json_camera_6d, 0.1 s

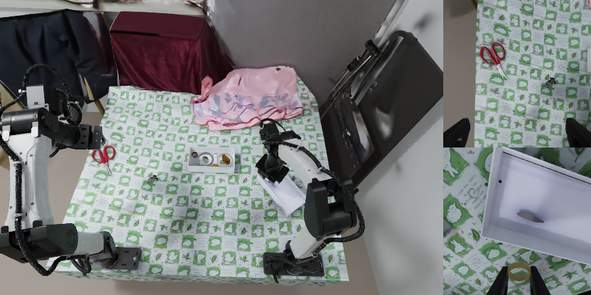R 172 116 937, -3 55 84, 78 54 -33, 22. L -407 -21 763, 0 12 99, 100 1 0, 94. Camera 932, 3 -55 -83
{"right": {"position": [0.172, 0.116, 0.937], "rotation": [0.628, -0.641, 0.442, 0.778, 0.538, -0.325], "gripper": 0.022}, "left": {"position": [-0.407, -0.021, 0.763], "rotation": [0.014, -0.993, 0.118, 1.000, 0.014, -0.004], "gripper": 0.094}}

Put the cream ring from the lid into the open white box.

{"right": {"position": [0.145, 0.099, 0.942], "rotation": [0.650, -0.625, 0.432, 0.759, 0.560, -0.332], "gripper": 0.011}, "left": {"position": [-0.407, -0.021, 0.763], "rotation": [0.014, -0.993, 0.118, 1.000, 0.014, -0.004], "gripper": 0.094}}
